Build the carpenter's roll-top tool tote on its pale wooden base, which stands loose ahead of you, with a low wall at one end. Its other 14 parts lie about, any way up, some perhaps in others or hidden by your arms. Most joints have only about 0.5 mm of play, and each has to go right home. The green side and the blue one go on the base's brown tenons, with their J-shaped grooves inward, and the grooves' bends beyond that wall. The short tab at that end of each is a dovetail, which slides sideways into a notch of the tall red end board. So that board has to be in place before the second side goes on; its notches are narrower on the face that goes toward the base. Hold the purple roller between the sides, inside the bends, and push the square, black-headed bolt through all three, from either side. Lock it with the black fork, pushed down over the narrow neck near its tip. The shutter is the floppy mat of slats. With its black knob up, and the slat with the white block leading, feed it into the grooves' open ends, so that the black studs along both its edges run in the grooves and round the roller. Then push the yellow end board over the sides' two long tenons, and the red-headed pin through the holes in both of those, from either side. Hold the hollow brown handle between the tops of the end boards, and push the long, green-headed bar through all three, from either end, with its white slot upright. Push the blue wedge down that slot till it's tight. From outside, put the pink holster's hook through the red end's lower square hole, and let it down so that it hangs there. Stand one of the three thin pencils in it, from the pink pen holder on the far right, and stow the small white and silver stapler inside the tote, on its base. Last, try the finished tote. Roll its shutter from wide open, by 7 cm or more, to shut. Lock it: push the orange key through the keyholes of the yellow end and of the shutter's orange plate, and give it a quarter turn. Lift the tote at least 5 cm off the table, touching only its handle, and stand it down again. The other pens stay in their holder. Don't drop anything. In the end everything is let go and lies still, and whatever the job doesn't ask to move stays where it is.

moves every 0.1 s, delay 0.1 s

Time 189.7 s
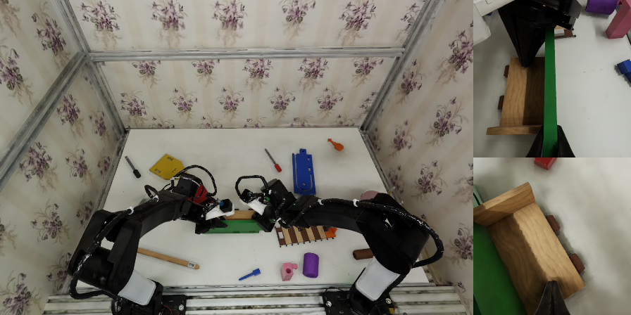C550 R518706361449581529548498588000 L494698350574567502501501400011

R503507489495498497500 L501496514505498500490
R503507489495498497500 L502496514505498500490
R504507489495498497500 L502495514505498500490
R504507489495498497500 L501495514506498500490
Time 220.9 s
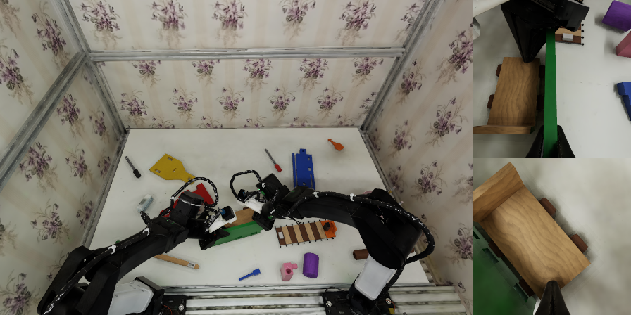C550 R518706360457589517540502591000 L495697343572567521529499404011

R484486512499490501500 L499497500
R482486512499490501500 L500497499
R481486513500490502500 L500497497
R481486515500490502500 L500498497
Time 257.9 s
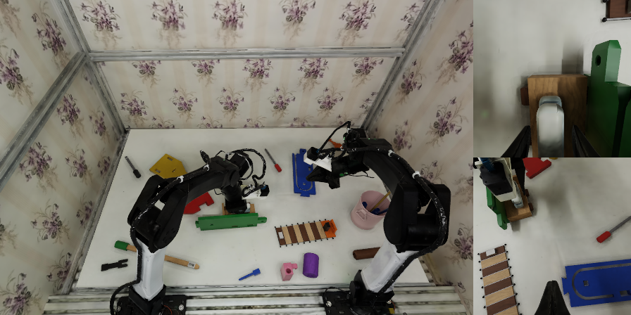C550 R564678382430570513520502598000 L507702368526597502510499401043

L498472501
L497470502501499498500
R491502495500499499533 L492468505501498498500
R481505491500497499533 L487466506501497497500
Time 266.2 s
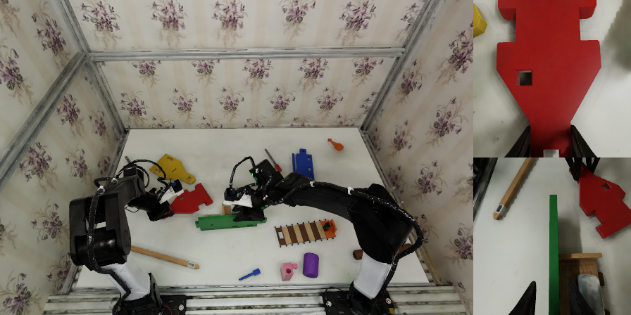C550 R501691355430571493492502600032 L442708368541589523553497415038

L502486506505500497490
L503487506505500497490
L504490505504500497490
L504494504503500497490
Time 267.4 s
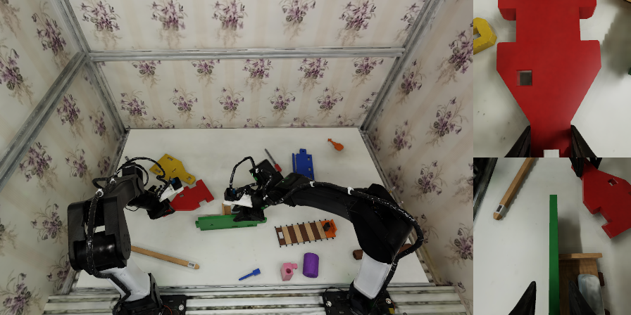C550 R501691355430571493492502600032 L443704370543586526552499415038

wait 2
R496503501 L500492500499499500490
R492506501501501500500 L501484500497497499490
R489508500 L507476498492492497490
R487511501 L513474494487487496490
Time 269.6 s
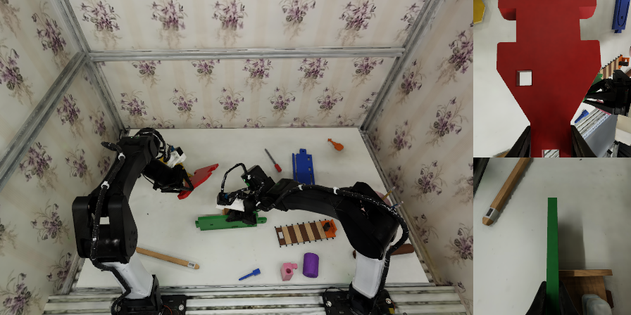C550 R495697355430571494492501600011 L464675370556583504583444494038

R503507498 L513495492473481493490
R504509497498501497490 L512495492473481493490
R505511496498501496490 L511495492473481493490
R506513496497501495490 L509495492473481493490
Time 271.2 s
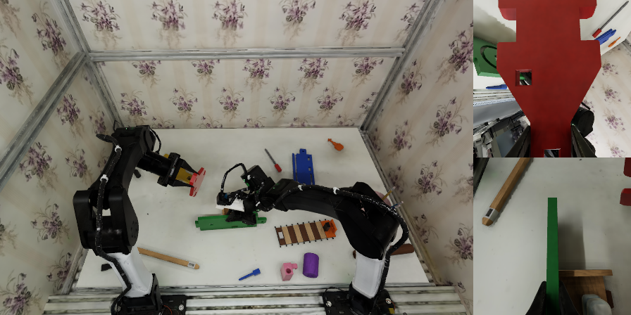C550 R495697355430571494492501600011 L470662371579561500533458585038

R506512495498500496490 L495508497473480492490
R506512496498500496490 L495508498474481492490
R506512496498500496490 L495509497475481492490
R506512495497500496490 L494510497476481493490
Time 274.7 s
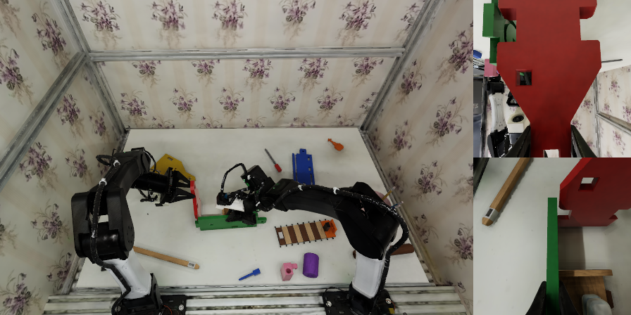C550 R495697355430571494492501600011 L468675368586550507492500600038

R506512496498500496490 L497502501
R506512496498500496490 L497502501
R506512496498500496490 L497502501
R506512496497500496490 L497502501
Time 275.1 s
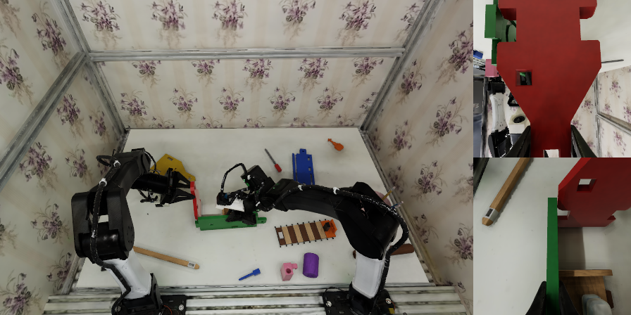C550 R495697355430571494492501600011 L468675367586550506492500600038

R506512495497500496490 L497502501
R506512495497500496490 L498502501
R506512496498500496490 L499502501
R506512496498500496490 L500502501
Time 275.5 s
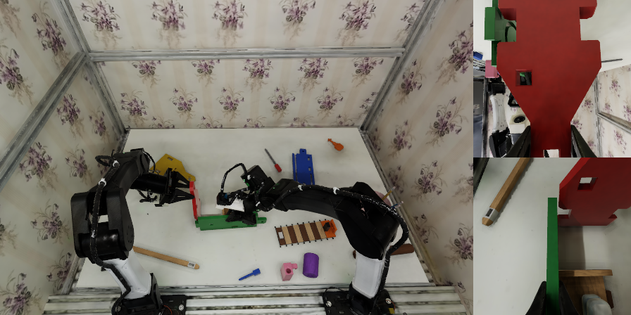C550 R495697355430571494492501600011 L468675367586550507493499600038

R506512496498500496490 L500502501
R506512495497500496490 L500502501
R506512495497500496490 L500502501
R506512495497500496490 L500502501
R506512495498500496490 L500502501
R506512496498500496490
R506512496498500496490
R506512495497500496490
R506511495497500496490
R506512495497500496490
R506512496498500496490 L499498501
R506512496498500496490 L499496502
R506512496498500496490 L499494502
R506512495497500496490 L499492502499500501490
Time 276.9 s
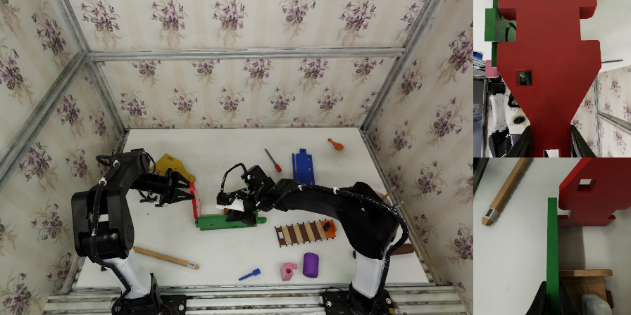C550 R495697355430571494492501600011 L467675368586550507493500600038

R506512495497500496490 L499493501
R506512495497500496490 L499495500
R506512496498500496490 L499498499
R506512496498500496490 L499498499
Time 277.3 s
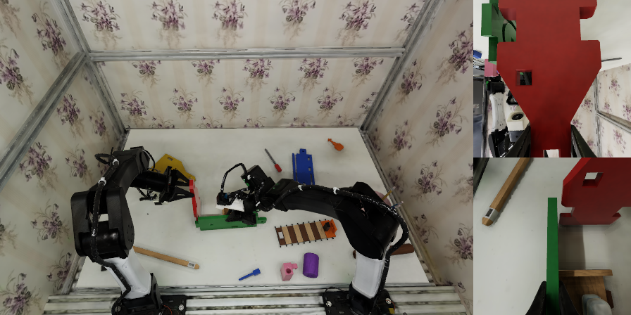C550 R495697355430571494492501600011 L467674368586550507493500600038

R506512496498500496490 L499500499
R506512495497500496490 L499501500
R506512495497500496490 L499503499
R506512495497500496490 L499504499
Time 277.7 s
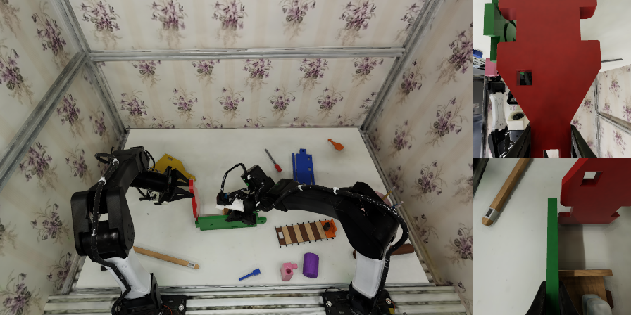C550 R495697355430571494492501600011 L467674368586551506493500600038

R506512496498500496490 L500505499
R506512496498500496490 L500506500
R506512496498500496490 L500506499
R506512495497500496490 L500506499
R506512495497500496490 L500505499
R506511495497500496490 L499505499
R506512496498500496490 L499505499
R506512496498500496490 L500504500
R506512496498500496490 L500503500
R506512495497500496490
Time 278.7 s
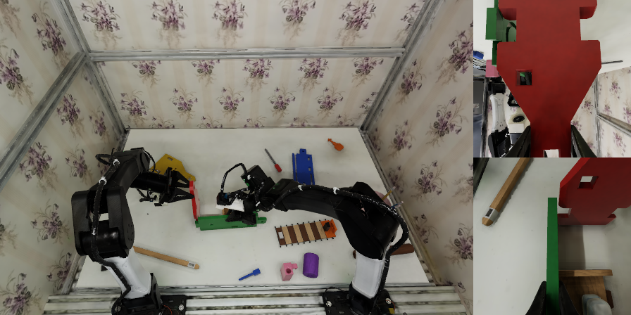C550 R495697355430571494492501600011 L467675368586551506493500600038

R506512495497500496490
R506512495497500496490
R506512496498500496490
R506512496498500496490
R506512496498500496490
R506512495497500496490 L500497500
R506512495497500496490 L500495500
R506512495497500496490 L500493500
R506512496498500496490 L500491500
R506512496498500496490 L500491500
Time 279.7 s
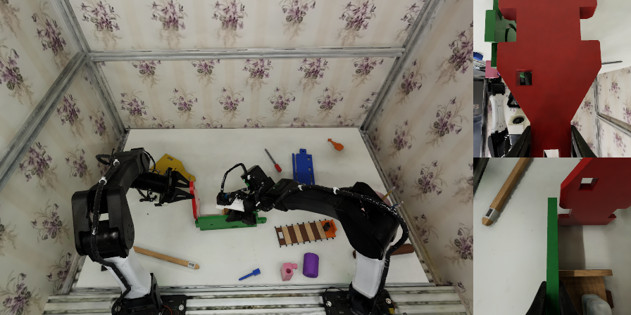C550 R495697355430571494492501600011 L467676368586551506492500600038

R506512495498500496490 L500491500
R506512495497500496490 L500492501
R506512495497500496490 L500492501
R506512495497500496490 L500494501
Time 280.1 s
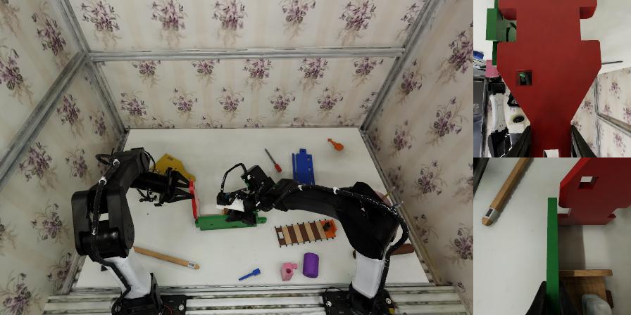C550 R495697355430571494492501600011 L467675368586551506492501600038

R506512496497500496490 L500496500
R506512496498500496490 L500498500
R506512496498500496490 L500499500
R506512496498500496490 L500501500
R506512495497500496490 L500502500
R506512495497500496490
R506512495497500496490
R506512496498500496490
R506512496498500496490
R506512496498500496490
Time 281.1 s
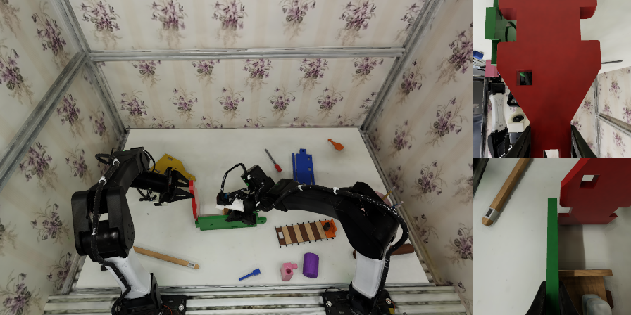C550 R495697355430571494492501600011 L467675368586551506492501600038

R506512496497500496490
R506512495497500496490
R506512495497500496490
R506512496498500496490
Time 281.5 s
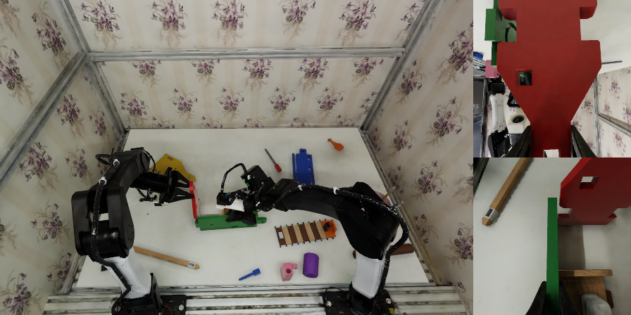C550 R495697355430571494492501600011 L467675368586551506492501600038

R506512496498500496490
R506512496498500496490
R506512496497500496490
R506512495497500496490
R506512495497500496490 L500500498
R506512496498500496490 L501500496
R506512496498500496490 L501500495
R506512496498500496490 L501499494
R506512496497500496490 L503500489499500500490
R506512495497500496490 L504500486497500500490
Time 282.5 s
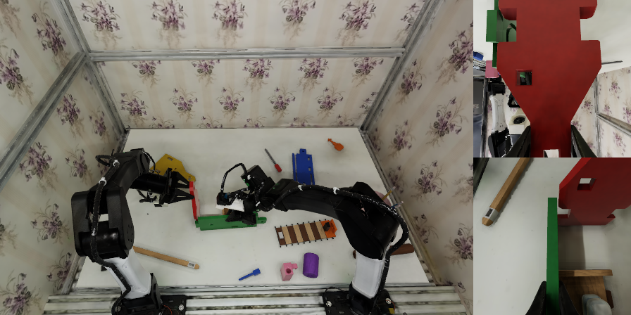C550 R495697355430571494492501600011 L467676367586551507492500600038

R506512495497500496490 L504500485495500499490
R506512496498500496490 L504500485495500500490
R506512496498500496490 L504500484495500500490
R506512496498500496490 L504500483495500500490
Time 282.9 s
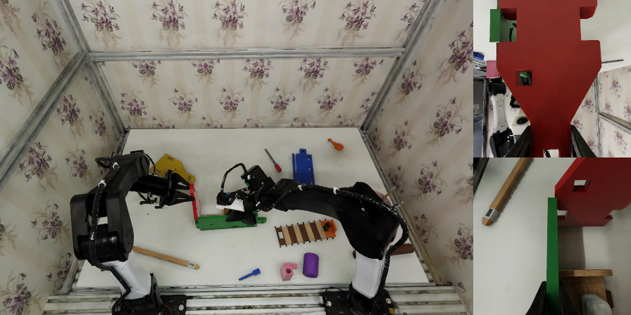C550 R495697355430571494492501600011 L468676365586550507492499600038

R506512495497500496490 L502500483495500501490
R506512495497500496490 L502501482494500500490
R506512495497500496490 L502501483494500500490
R506512496498500496490 L503501484493500500490
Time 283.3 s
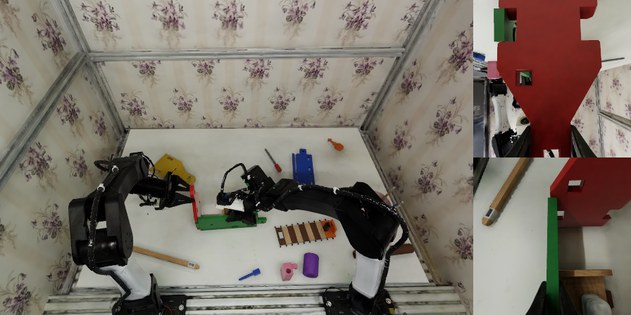C550 R495697355430571494492501600011 L468675364586550509492497600038

R506512496498500496490 L503502485492500500490
R506512496498500496490 L502502486492500501490
R506512496497500496490 L502502486492500501490
R506512495497500496490 L502502486492500501490
R506512495497500496490 L502502487492500501490
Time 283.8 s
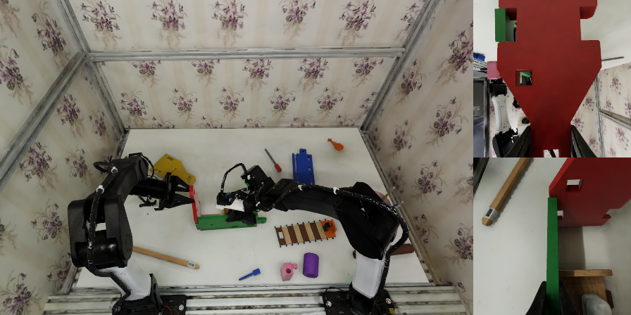C550 R495697355430571494492501600011 L468675364586550509492496600038

R506512496498501496490 L502502487492500500490
R506512496498501496490 L502502488491500500490
R506512496497501496490 L502502489492500500490
R506511495497501496490 L502502490492500500490
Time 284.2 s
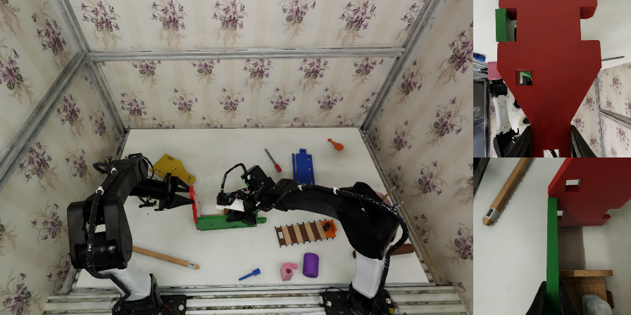C550 R495697355430571494492501600011 L468675363586550509492496600038

R506511496497501496490 L502502490492500500490
R506511496497501496490 L502501491492500500490
R507511497497501496490 L501500495496500500490
R507511498497501496490
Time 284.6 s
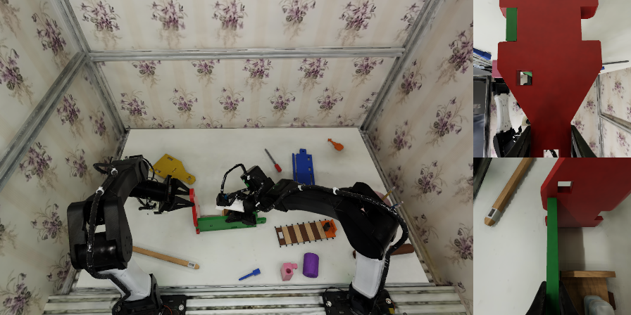C550 R494697354429570493491501600011 L468676361586551507492500600038

R507511498497502496490
R507511498497502496490
R506511498498501496490
R506510498498501496490
R506510498498501496490
R506510499498501496490
R506510499498501496490
R506510499498501496490
R506510499498501496490
R506510499498501496490
R506510499498501496490
R506510499498501496490
R506509500499501497490 L501500499
R506507502499501497490
R505505503500501498490 L501499501500499500490
R504503504501501499490 L500499502
R502501504 L500499503502499500490
R502500504502500500490 L500498504503499500490
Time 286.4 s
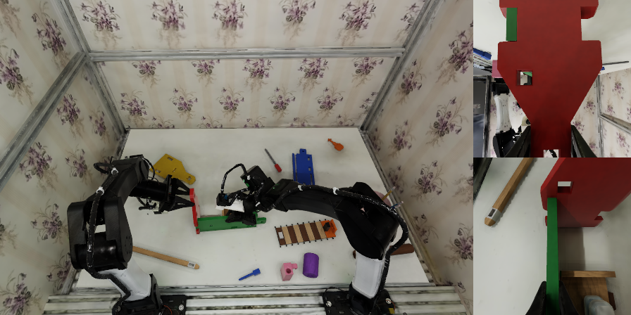C550 R494696354429570493491501600011 L468676361586551506492501600038

R501499504 L500498504504499500490
R501498505 L500498505504499500490
R501498505 L500498505504499500490
R501498505 L500498505504499500490
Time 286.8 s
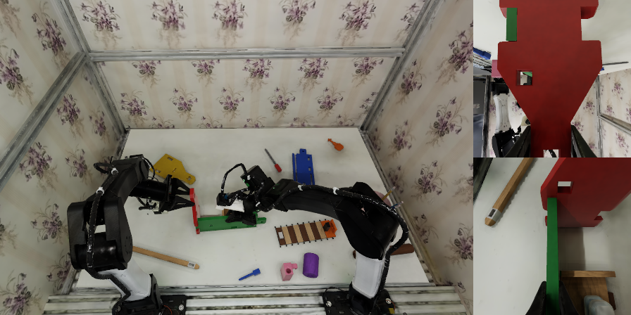C550 R494696354429570493491502600011 L468676361586551507492501600038

R501498505 L500498505505499500490
R501499505 L500498505505499500490
R500498505 L500498504505500500490
R500498505 L499498504505500500490
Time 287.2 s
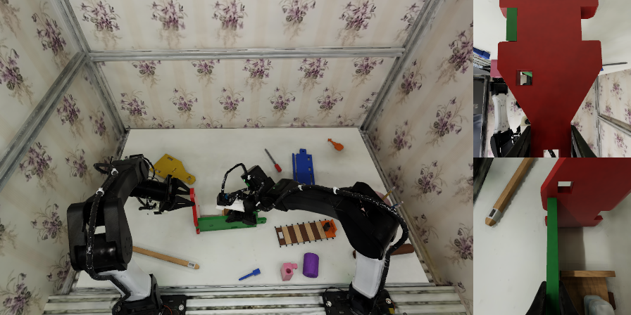C550 R494696354429570492491502600011 L468676361585551507490502600038

R500498505 L499498504505500500490
R500498504 L499499504505501500490
R500498504 L499499504504501500490
R500499504 L499498504504501500490
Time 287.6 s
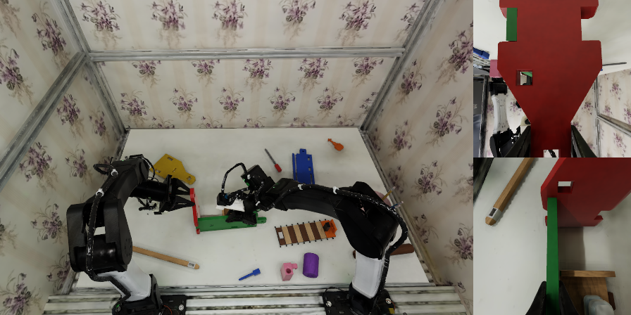C550 R495696354429570492490502600011 L468676361585551508490502599038

R500499504 L500498504504501500490
R500499504 L500498504504501500490
R500499503 L499499504504501500490
R500499503 L499498504504501500490
R500499503 L500498504504501500490
R500499503 L500499504504501500490
R500499503 L499499504504501500490
R500499503 L500499504504501500490
R500499502 L500499503503501500490
L500498502
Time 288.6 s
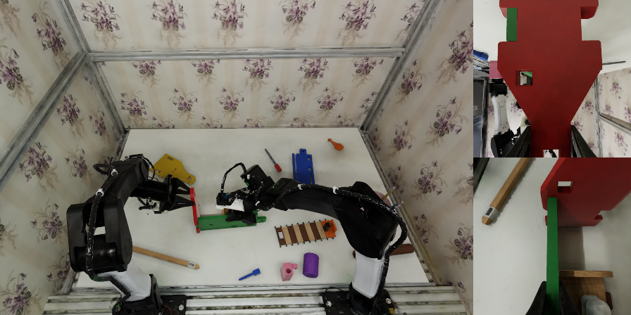C550 R494697355430571494491500600011 L468676362585551508491499600038

L500498501
L500498501
L500498501
L500498501
hold
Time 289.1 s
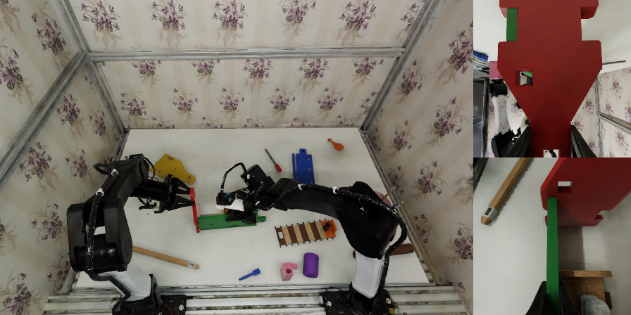C550 R494697355430571494491499600011 L468676362585551508491499600038

hold
R500499498
R500499498
R500500498
R500501498499500499490
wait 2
R499500499500500500531 L500499500500499499531
R500501498499500500531 L500500500500499499531
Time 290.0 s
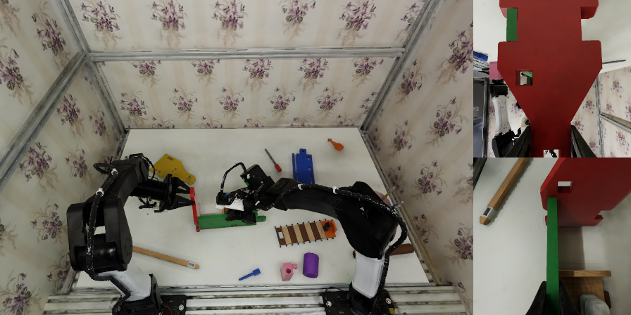C550 R495698356432573496493499600017 L468675362585552508491499600047

R497498497499499502523 L500500500500500499520
R492492495499497505500
R491491495499496506500
R491491495499496506500 L500501501
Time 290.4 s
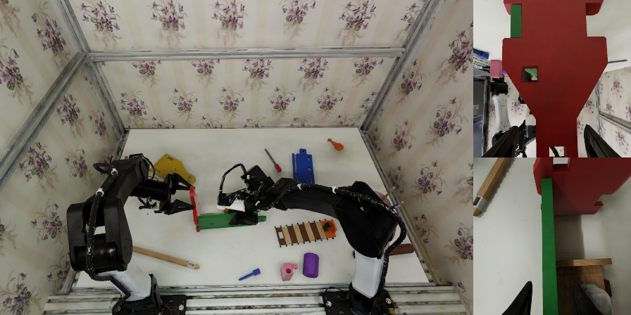C550 R497699357434575497495499600041 L468675362586551508491500600068

R499484496499496506492 L492497501
R508477498500497505492 L484493501502500500500
R518471500501498504500 L478489500
R525464501502498503500 L476490497
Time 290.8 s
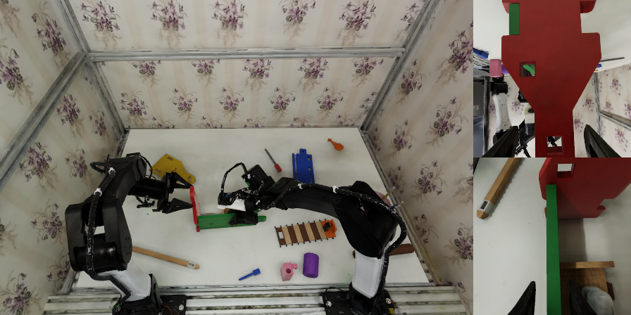C550 R497698356432573494494502600033 L466673362586551510491497600068

R531465499502497503500 L480493493499502502500
R535471496501497502500 L484494491499503504500
R537484494500496501500 L488496491501506510500
R538493492499496500500 L489499491503508516500
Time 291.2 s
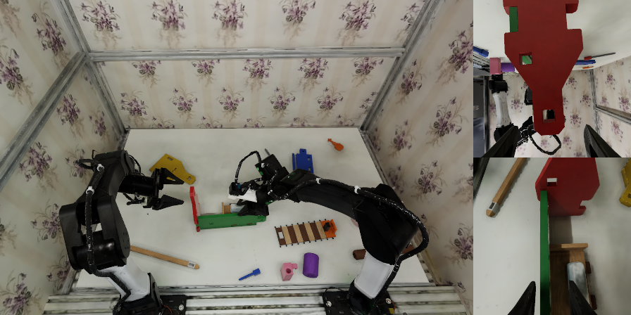C550 R507687360430571497495499600033 L460668363585551511491494599068

R524506489499496500500 L488502494505509521500
R509514489499496500500 L487505496506510524500
R501510489500495500500 L486506499508511526468
R497503494502496502500 L485507502509511527468
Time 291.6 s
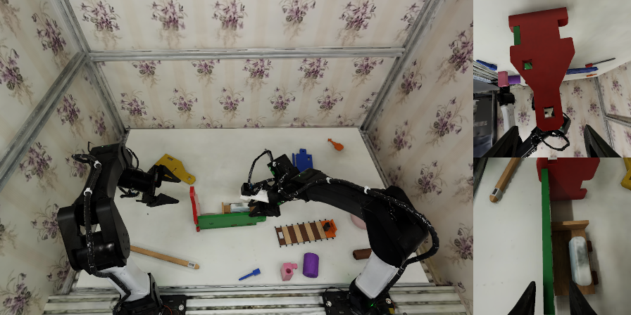C550 R514691358431572495495502600033 L457667363576565509500486599053

R497500495502496502500 L482510505509511528483
R498501495501497501500 L480511508510510528500
R498501494501497501500 L477512513511510529500
R498501494500497501500 L475513517512510529500
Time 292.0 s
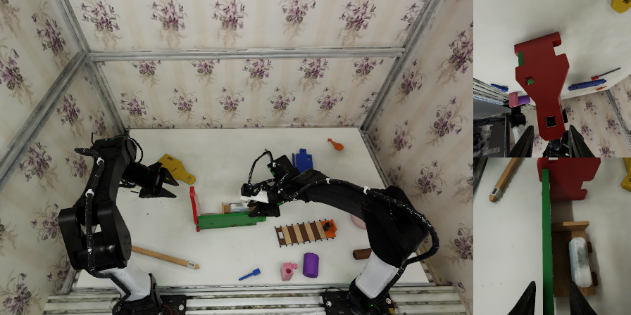C550 R513691359431572496495501600033 L454669365561579507513481597036

R499501495500497501500 L472513520513511530500
R500500497 L471514523513511530500
L468516525513511530500
L467517528513510530500
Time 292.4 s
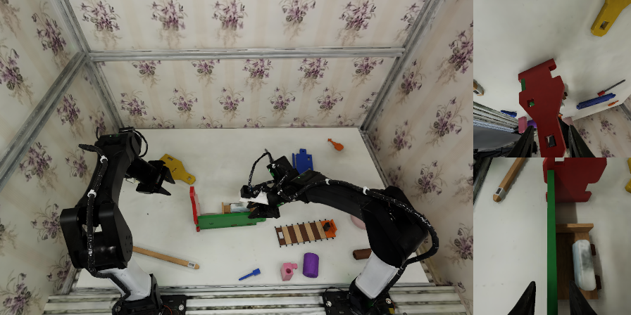C550 R513691358430571494492501600033 L449671368544589510526476594036

L464518531513510530500
L463519533513510530500
L461520535512511530500
L460521536512511530500
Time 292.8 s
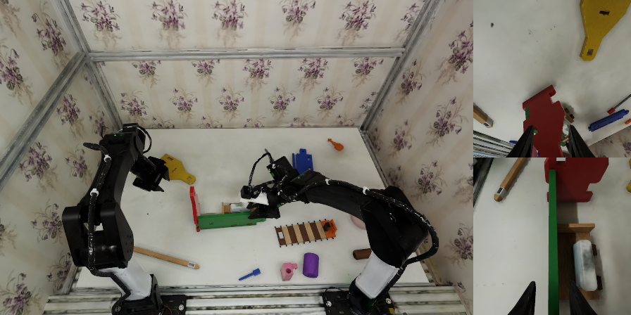C550 R513691357430571494492501600033 L441675375522596518542474587036

L458523536512510531500
L456523536512510531500
L454522538512510531500
L453521541513510531500
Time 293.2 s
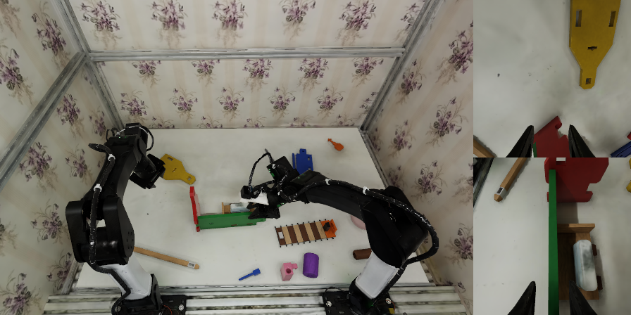C550 R513691357430571494492501600033 L432680383502596526556477580036

L462515532510507525500
L461514532510506525500
L458513535511506526500
L462512530510505522500
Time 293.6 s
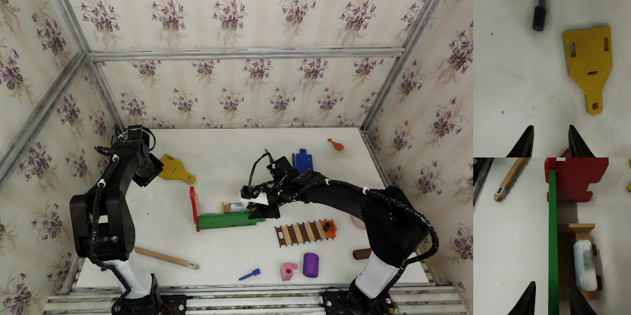C550 R513691357430571494492501600033 L425685390487593535567482572036

L459515531510505523500
L456515533511505524500
L459512531510504522500
L460512530510504522500
